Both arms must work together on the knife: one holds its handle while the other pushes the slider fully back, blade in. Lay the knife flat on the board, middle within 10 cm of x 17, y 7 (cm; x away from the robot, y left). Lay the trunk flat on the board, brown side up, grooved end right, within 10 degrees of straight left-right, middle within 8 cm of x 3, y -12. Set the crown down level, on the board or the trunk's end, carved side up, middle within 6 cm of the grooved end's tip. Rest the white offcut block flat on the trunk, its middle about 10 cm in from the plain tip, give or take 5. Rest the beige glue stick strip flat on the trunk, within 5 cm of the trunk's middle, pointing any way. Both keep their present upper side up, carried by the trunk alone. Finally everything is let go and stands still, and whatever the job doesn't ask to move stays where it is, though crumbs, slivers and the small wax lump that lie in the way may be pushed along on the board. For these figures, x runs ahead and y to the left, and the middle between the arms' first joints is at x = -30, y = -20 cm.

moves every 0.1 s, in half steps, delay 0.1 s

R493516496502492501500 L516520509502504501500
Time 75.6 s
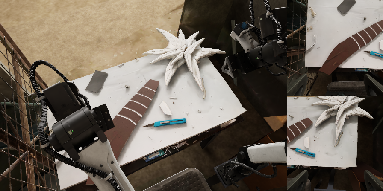C560 R573643363486591539591497541094 L461643308482591538592502539094

R484530491504482502500 L530540516504508505500
R476542485507474504500 L546558525507512508500
R468534483512468507500 L547550531514512512500
R467522486518466510500 L535536535517510514500
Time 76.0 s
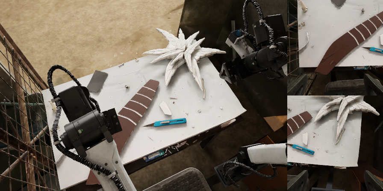C560 R572653361485593535588497547094 L469655310486592536595502532094

R462520490518464510500 L532536541520508513500
R459524491517464511500 L533540543520508513500
R457528490517462511500 L538546544520510513500
R462514490515468510500 L524526536521506512500
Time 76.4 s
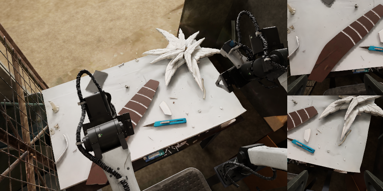C560 R569660358478591535581497559094 L476665313486591540597504524094

R462512490514468512491 L524524539521504512500
R459514491516466513491 L528528541523506513500
R457528483514462512495 L540542543521510512500
R462516486512468511500 L528528536520506509500
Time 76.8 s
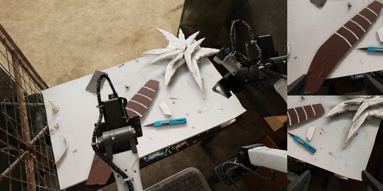C560 R566666356471590534573497569086 L483675316486589544598507518094

R461514488514468512493 L526524540522504510500
R458516488515466515493 L530526544525506509500
R458528481513462514500 L541538546523508508500
R462516486511468513500 L529524539521506507500
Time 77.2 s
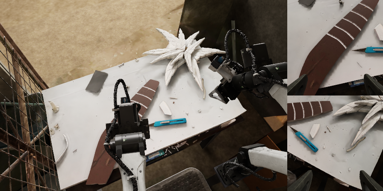C560 R563673353465588531563498577080 L489684320487587548599509511094

R459514487513468514494 L529522543521504507500
R458516486513466514494 L532530545523506508500
R456528480510462515500 L543548547521510507500
R463516484510468515500 L533538539518506505500
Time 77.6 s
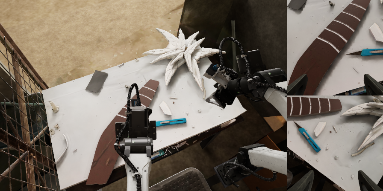C560 R559679351459587528553498585074 L496692323488584553599511505094

R462516486510468515493 L532532545520506504500
R460522485510466515493 L538530551522506505500
R457534479507462516500 L547544551522508505500
R462526481504468514500 L537532541519506503500
